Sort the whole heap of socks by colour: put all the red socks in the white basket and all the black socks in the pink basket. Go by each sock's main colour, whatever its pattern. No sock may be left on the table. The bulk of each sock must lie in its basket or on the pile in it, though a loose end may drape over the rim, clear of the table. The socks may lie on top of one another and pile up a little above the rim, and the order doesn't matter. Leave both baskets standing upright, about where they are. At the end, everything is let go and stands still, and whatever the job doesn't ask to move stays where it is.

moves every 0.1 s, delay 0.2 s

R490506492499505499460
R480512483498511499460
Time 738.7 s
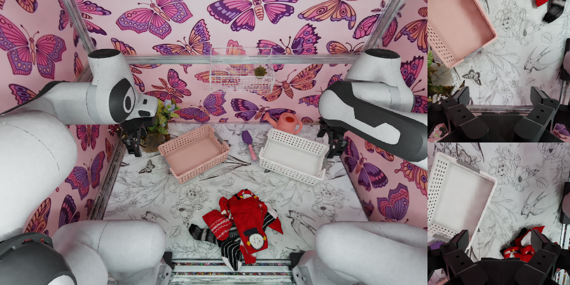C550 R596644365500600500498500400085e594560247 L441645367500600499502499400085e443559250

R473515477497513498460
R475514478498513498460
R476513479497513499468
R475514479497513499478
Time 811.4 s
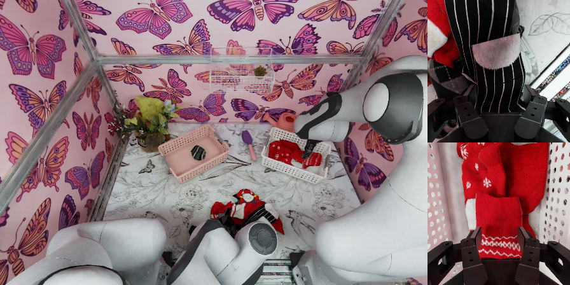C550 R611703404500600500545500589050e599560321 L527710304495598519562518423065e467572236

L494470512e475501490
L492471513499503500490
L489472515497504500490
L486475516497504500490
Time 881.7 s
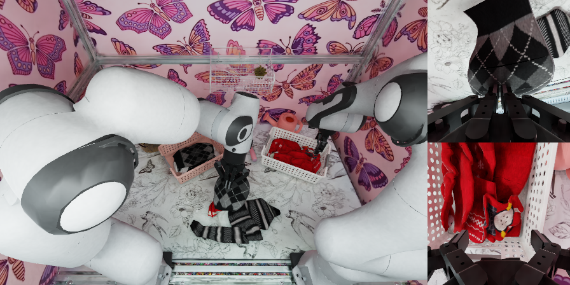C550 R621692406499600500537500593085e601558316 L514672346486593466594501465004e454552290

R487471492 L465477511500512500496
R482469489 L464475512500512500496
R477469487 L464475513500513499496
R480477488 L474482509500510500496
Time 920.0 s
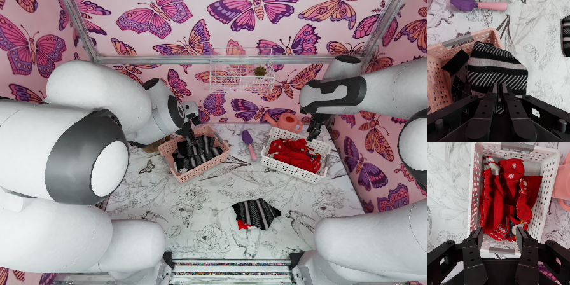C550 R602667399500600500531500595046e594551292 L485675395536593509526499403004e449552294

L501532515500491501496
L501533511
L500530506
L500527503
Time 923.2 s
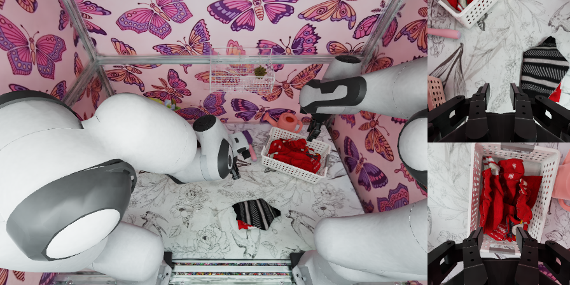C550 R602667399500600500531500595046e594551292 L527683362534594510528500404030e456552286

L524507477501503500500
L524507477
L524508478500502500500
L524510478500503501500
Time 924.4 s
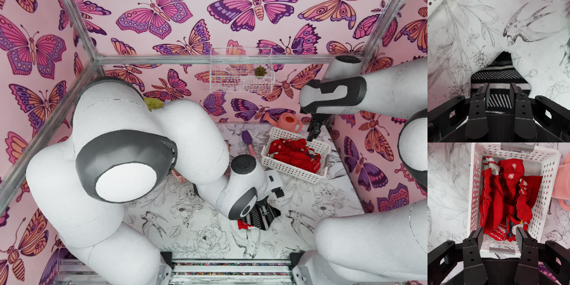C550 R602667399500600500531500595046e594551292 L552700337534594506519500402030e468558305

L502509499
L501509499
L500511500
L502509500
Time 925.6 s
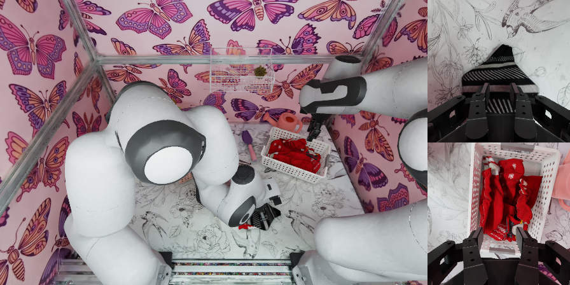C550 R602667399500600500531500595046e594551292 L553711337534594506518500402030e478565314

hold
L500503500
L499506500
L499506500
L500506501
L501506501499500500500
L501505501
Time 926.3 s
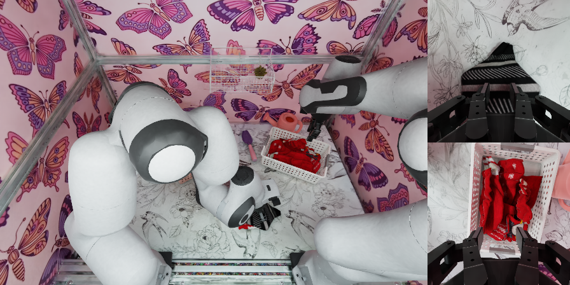C550 R602667399500600500531500595046e594551292 L552713337534594506518500402030e478566315

L501504501
L500503500
L500505499
L501506500
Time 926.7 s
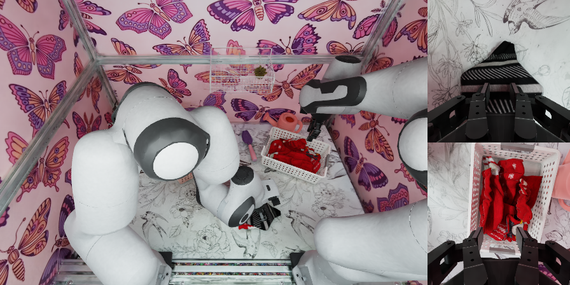C550 R602667399500600500531500595046e594551292 L552714337534594506518499402030e479567316

L501505501
L500500500
hold
L500499500
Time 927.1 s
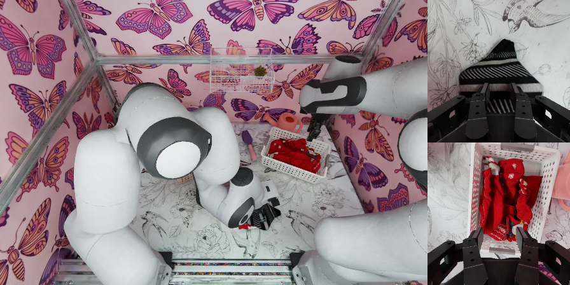C550 R602667399500600500531500595046e594551292 L552715337534594506518500402030e480568317

hold
L499500499500500500470
L499501499500500500470
L499501499500500500474
L500502499500500500483
L499501499499500500492
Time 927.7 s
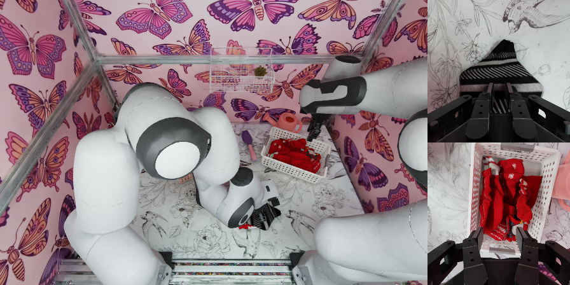C550 R602667399500600500531500595046e594551292 L552715337534594506518500402012e479567317

L499500499499500500495
L499500499499500500495
L500499499500500500495
L500488499
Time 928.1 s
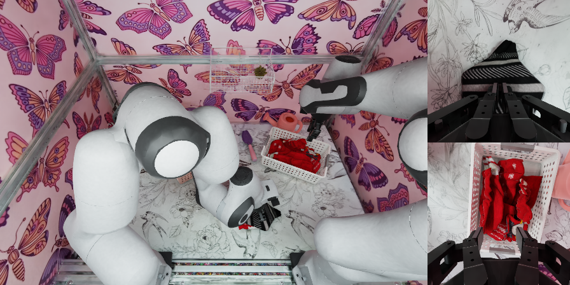C550 R602667399500600500531500595046e594551292 L552715337534594506518499402005e479567317

L500477499
L495463501500499501495
L490458504500497501495
L483460508499496501495
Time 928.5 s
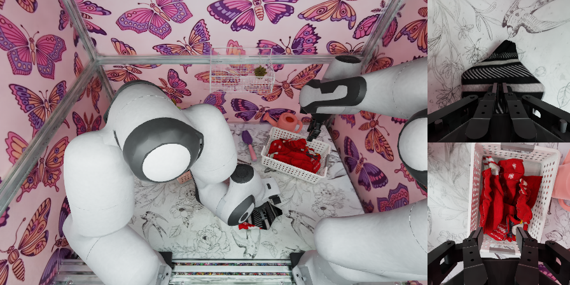C550 R602667399500600500531500595046e594551292 L552709337534594506518500402005e475563312

L479464510499495501495
L473469513499494502495
L472469512500494501495
L471472512500495501495
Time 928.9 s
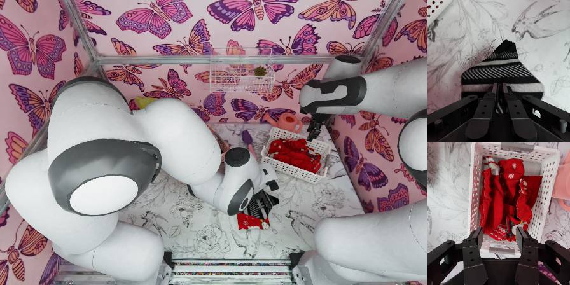C550 R602667399500600500531500595046e594551292 L545693341532594507525499403005e462555296

L469476516499495501495
L468478517499495501495
L469476517499495501495
L468475515499494501495
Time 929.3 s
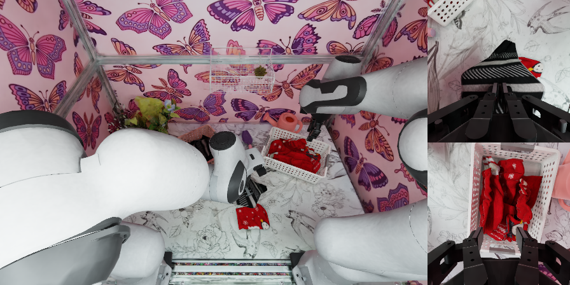C550 R602667399500600500531500595046e594551292 L533682348529595510533499406005e457554273

L468475515499494501495
L468476516500494501495
L468477516500495502495
L468476516499495502495
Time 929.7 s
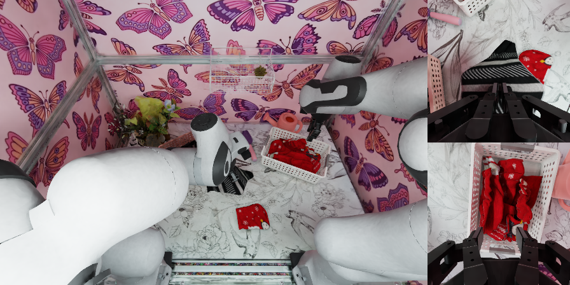C550 R602667399500600500531500595046e594551292 L519672355528595511542499409005e453556259

L468475517499494502495
L469475517499494501495
L469476516499494501495
L469476516499495501495
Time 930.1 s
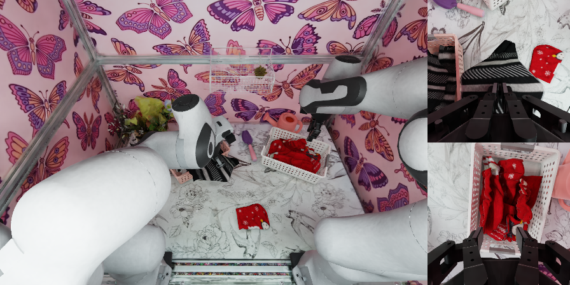C550 R602667399500600500531500595046e594551292 L506662362524596513549499413005e453559251

L469475516500495502495
L483485509500497501495
L495495502
L503502499
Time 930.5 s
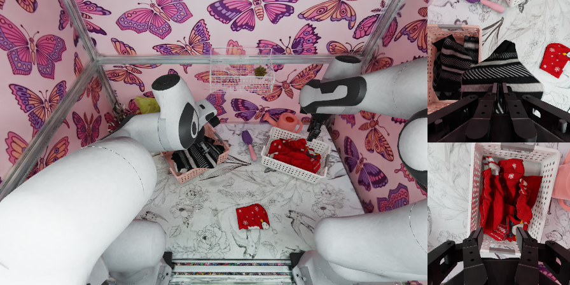C550 R602667399500600500531500595046e594551292 L494653369522597514556500417005e454561248

hold
hold
hold
hold
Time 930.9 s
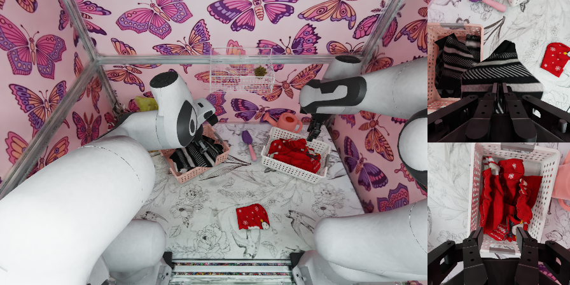C550 R602667399500600500531500595046e594551292 L493652369521597514556500417005e454561248

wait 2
R492503490499499499484 L498503507
R483507480499497498484 L496507515
R477508473500496496487 L493510520
R478507474501497496500 L493509521
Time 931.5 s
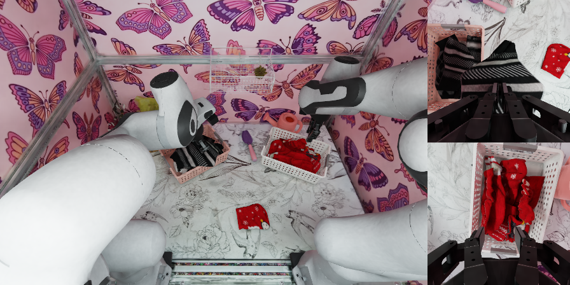C550 R600668397501600499530501595038e593551291 L493653371522596515556500417005e454560250

R480507475500497496500 L494508519500500501495
R479508476500497496500 L494508519
R479508475500497495500 L493510520499500502495
R479508474500497496500 L493509520
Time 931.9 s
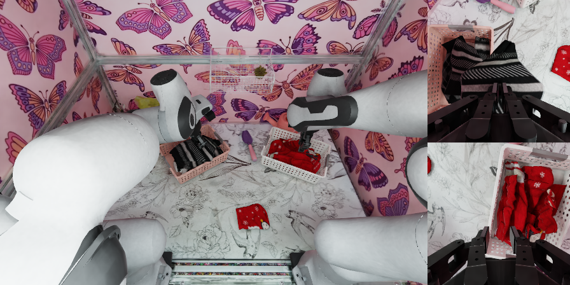C550 R591671386507600498525500597030e591551283 L491657379522597514557500418005e455556261

R479508475500497496500 L494509520
R479508476500497496500 L494508519
R479508475500496496500 L493509519
R479507475500496496500 L493509520
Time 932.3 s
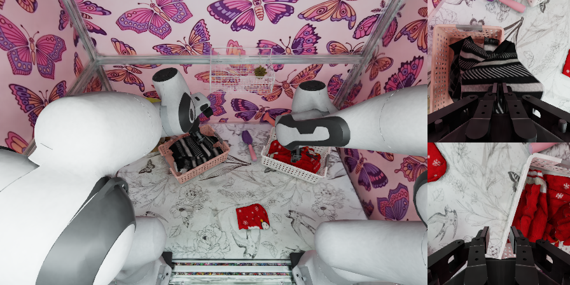C550 R581675376513599498520499598030e589552276 L489661387520597514557499418005e455553272

R479507475500497496500 L493509520
R478508475500497496500 L494509520
R479508474500497497500 L494509520499501501495
R479508474500497497500 L494509519
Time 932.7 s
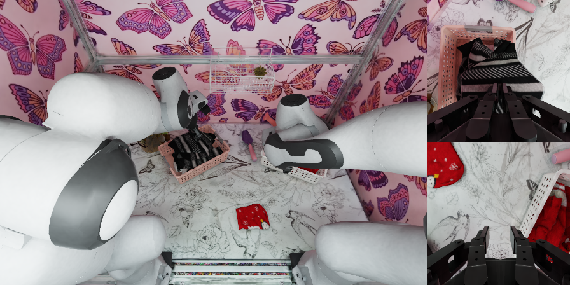C550 R572678366519598498514499599030e587553270 L486665395520597514557499418005e454552283

R479507474500497496500 L493510519500500501495
R478508475500497496500 L493510519
R478508475500497496500 L494513517500500502495
R479510475499497496500 L495514517
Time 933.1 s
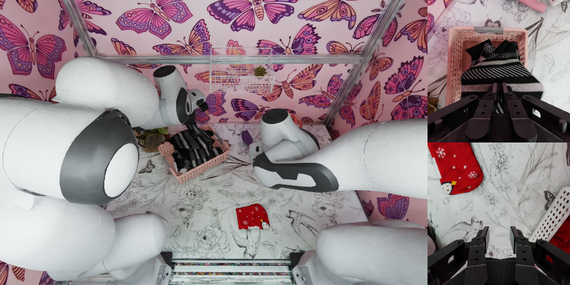C550 R563682355525597499509499600030e587553266 L484669403520597513556499417005e452552294

R479512475499497496500 L495515515
R479515477499497497500 L495516513
R481518479499497497500 L495518511
R482521480500497497500 L496519510
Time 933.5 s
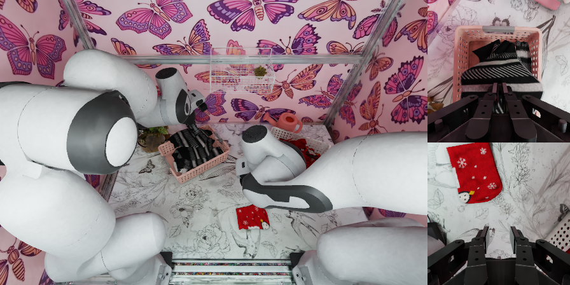C550 R554686345531595500504499600030e586553266 L482676409519597513556500417005e449554304

R485526484500497496500 L496520507
R487529487500497496500e487497543 L497520505
R492529494499498497500 L498518502
R495525499500498497500 L499514502
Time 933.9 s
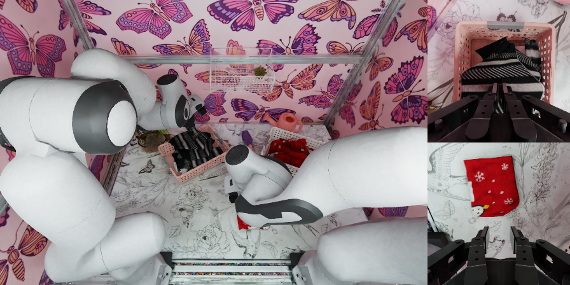C550 R547696336536593501498500600030e582553275 L481684413519597513556500417005e446556313

R498520501500498498500 L498510501
R498511500 L498505501
R499509501 L498505500
R500508502501499499500 L498505500
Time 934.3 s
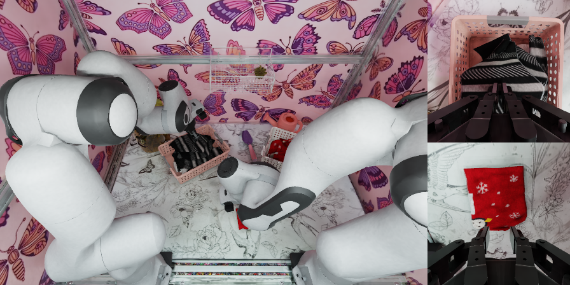C550 R546705335539592501496501600030e579553293 L481689413519597513556500417005e444558318

R499512500 L498506500
R500510501 L499505500
R500507502 L499503500
R500506501 L499503500
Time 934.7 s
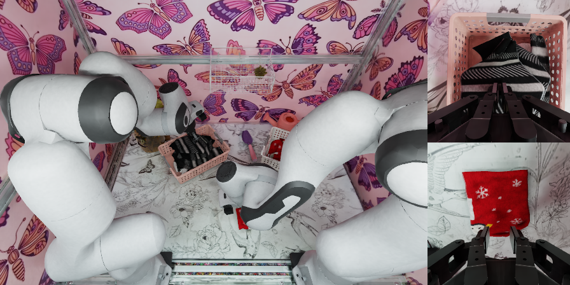C550 R546709335540592501495501600030e578554300 L481691413519597513556500417005e444559319

R499508500 L498504500
R499508501 L498505500
R500505501 L498503500
L499502499
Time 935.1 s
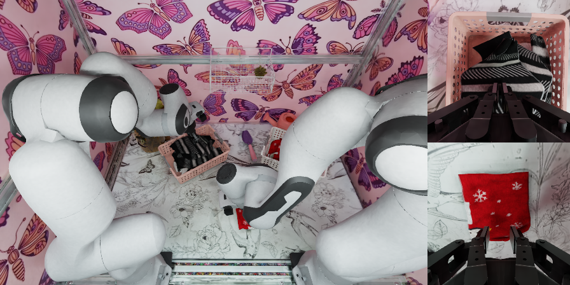C550 R546712335540592501495501600030e578556305 L481692413519597513556500417005e444559320

L499502499
L499502499
L499501499
L499501499
L499501499
L499501499
R500502499500499499500 L499501499499500501540
R499504499500497499500 L499500499499500501540
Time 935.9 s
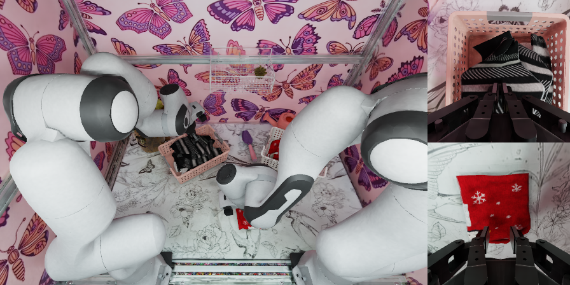C550 R546713335540592501495501600030e578556308 L481693413519597513556500417005e444560320

R499506498500497499500 L499499500499500500540
R499506499500498499500 L500497503501499500534
R500506500 L500498501500500500525
R499505500 L500499499500500500516
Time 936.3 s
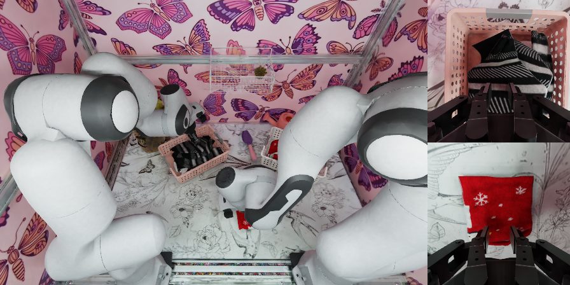C550 R546714334541591503491500600030e577557309 L481693413518598512557500417030e444560321

R499505501 L500499500500500500507
R499505501
R500506500
R500506500
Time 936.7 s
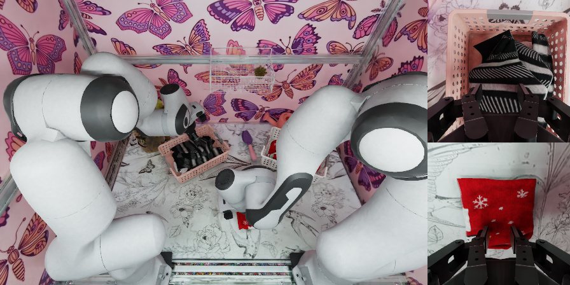C550 R546716334541591504491500600030e577558312 L481693413518598512557500418050e444560320

R499505500
R500500500
R500500500500500500500
hold
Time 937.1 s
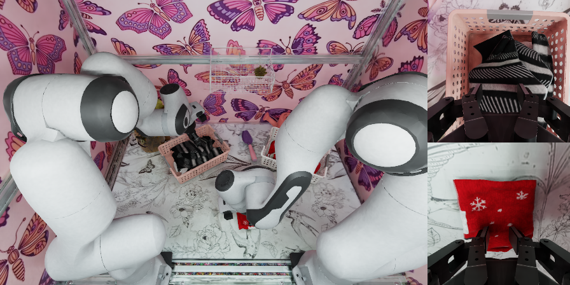C550 R546718335541591504491500600030e577559314 L481693413518598512557500418050e444560320

hold
R500501500500500500470
R500502500500500500470
R501502499500500500474
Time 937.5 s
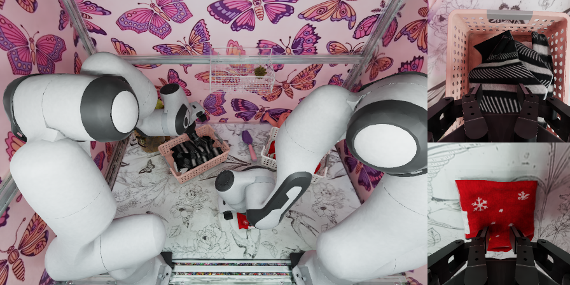C550 R546717335541591505490499600028e577559314 L481693413518598512557500418050e444560320

R501502498499500500484
R500500499499500500493
R500499499499501500494
R500499499500501500494
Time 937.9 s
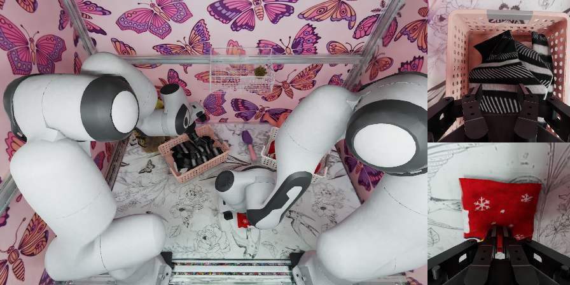C550 R546717335541591505490499600006e577559314 L481693413518598512557500418050e444560320

R500498499500500500494
R500488499
R500477500
R501466503
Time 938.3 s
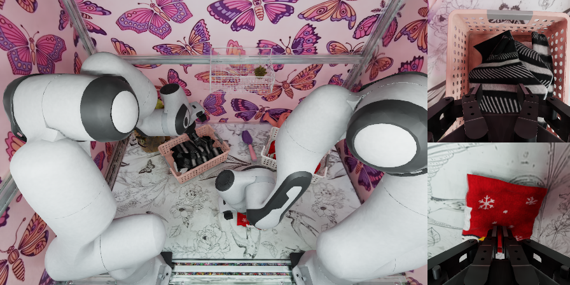C550 R546717335541591504491500600005e577558312 L481693413518598512557500418050e444560320

R503463504500501500495
R502473502
R503474505499502500495
R504473506499503501495
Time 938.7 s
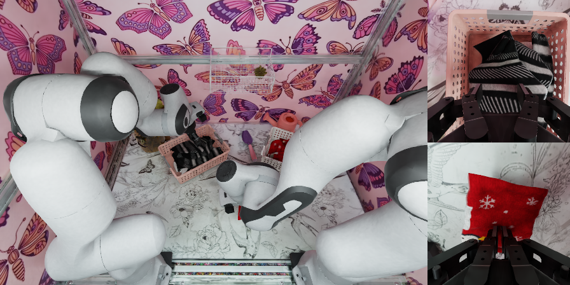C550 R546704336541591504492499600005e579553292 L481693413518598512557500418050e444560320

R503473508
R503473508500501500495
R505474508499502500495
R504475511
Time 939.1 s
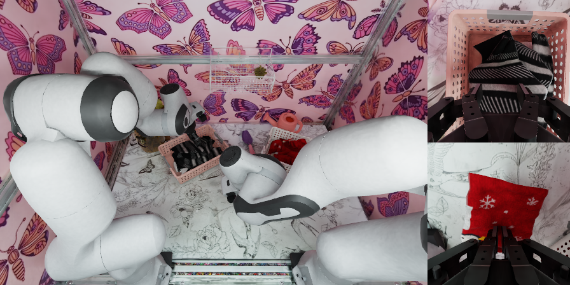C550 R548694339540591503495499600005e581552276 L481693413518598512557500418050e444560320

R505471511499502501495 L499485495
R506469510499503501495 L498470490
R508461517499503501495 L496459482498500504500
R507460517499503501495 L496461477495500507500
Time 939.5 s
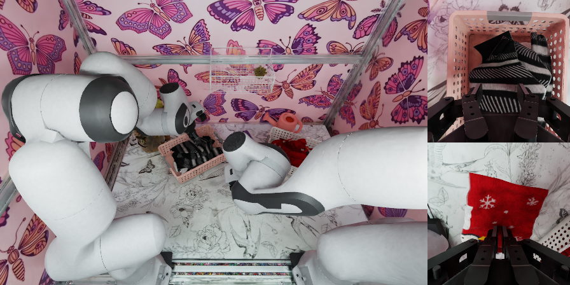C550 R551683344540592501498499600005e584553268 L481690413518598512557500418050e445558317

R507464515499503501495 L496466474494500508500
R508463517499503501495 L495466472494500507500
R508462516500503501495 L494464467494499508500
R508462517500502500495 L495463465494499509500
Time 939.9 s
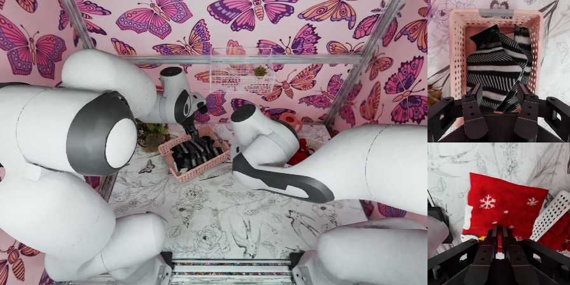C550 R554668352538592499503500600005e587554262 L479674404509599506556500417050e450553300

R505478509 L497479479497500505500
R501493502 L499495494
R499503498 L499506502
L500503501
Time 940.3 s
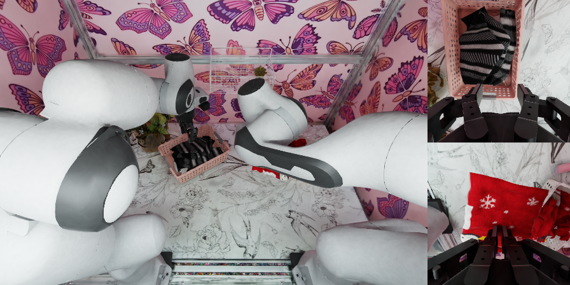C550 R557656357538593498506500600005e588555260 L477662393499600500556500417050e453552285

L501498500
L501498499
hold
hold
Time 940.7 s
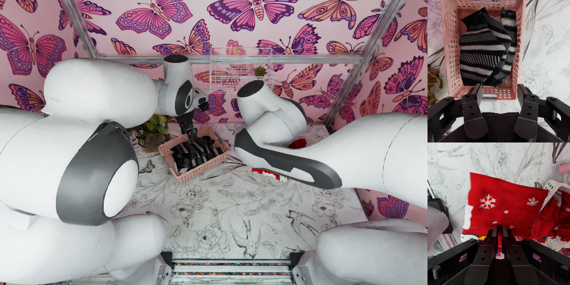C550 R557656357538593498506500600005e587555260 L477663394500600500556500417050e453552287

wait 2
R507504510
R515509520
R522513529
R521513529
R519511527
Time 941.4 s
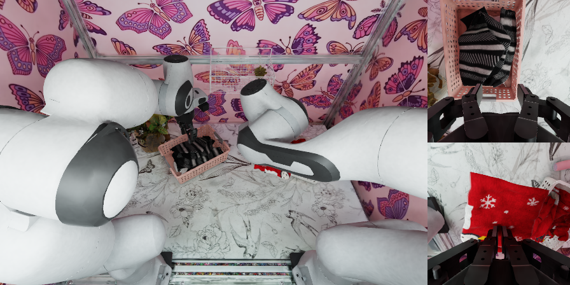C550 R561659362538593498506500600005e587554264 L477663393500600500556500417050e453552286

R519511527
R520513528500500501495
R520513528
R520512527
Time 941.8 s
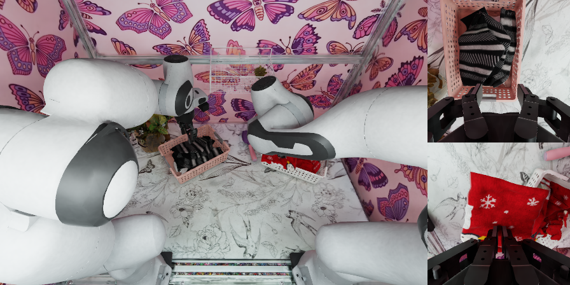C550 R569664373538593497506500600005e586552274 L477663393500600500556500417050e453552286

R519511527
R519511527
R520512528
R520512528
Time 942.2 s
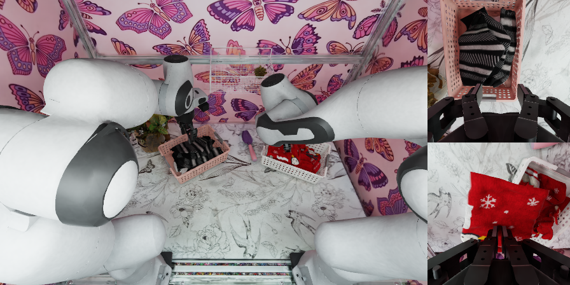C550 R578669384537593497506500600005e587552286 L477663393500600500556500417050e453552286

R520512528
R519512527
R519512527
R518516525
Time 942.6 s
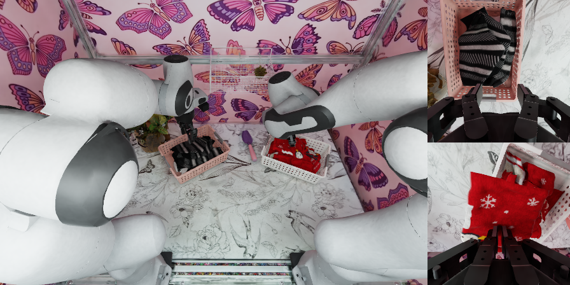C550 R586674395537593497506501600005e589553299 L477663393500600500556500417050e453552286

R517520524
R513526518
R510529514
R505528507
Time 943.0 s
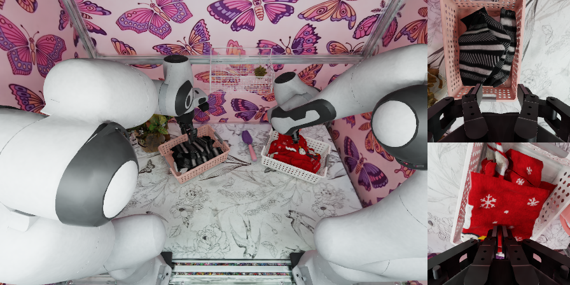C550 R594682404537593497506501600005e593556311 L477663393500600500556500417050e453552286

R502526504
R500514501
R500505500
R501497501500500500540
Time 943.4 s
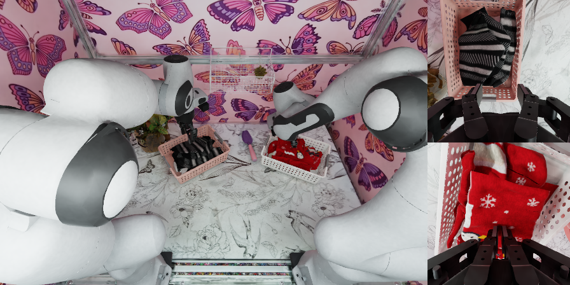C550 R595693407537593497506501600005e595559320 L477663393500600500556500417050e453552286

R501497500500500500540
R500497500500500500540
R500497499500500500534
R502483495500500500524
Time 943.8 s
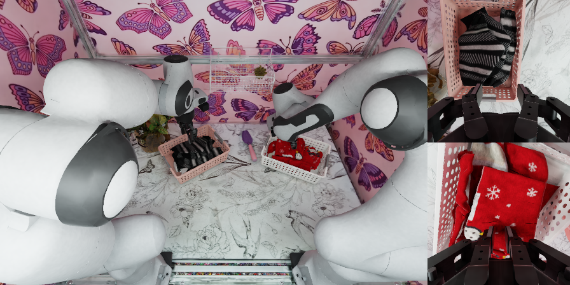C550 R595694407537593497506501600021e595560320 L477663393500600500556500417050e453552286

R504469492500500500515
R506458486500500508506
R507460481500500515500
R512463477501500519500
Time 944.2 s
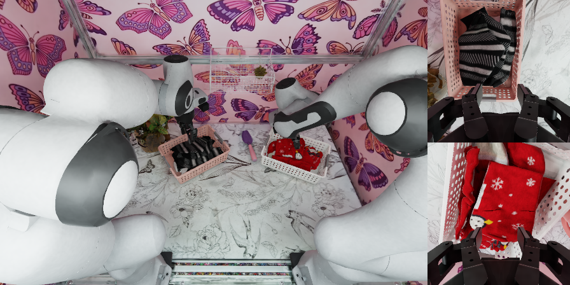C550 R596685406536593497506500600050e594557313 L477663393500600500556500417050e453552286

R511465475501500518500
R508466474501499518500
R511467474501499518500
R507481484501500511500
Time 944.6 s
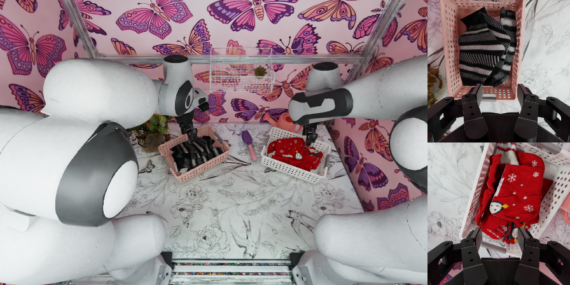C550 R600670397512599498507501600050e592552293 L477663393500600500556500417050e453552286

R501495494500500503500
R495505501
R499502502
R503498501
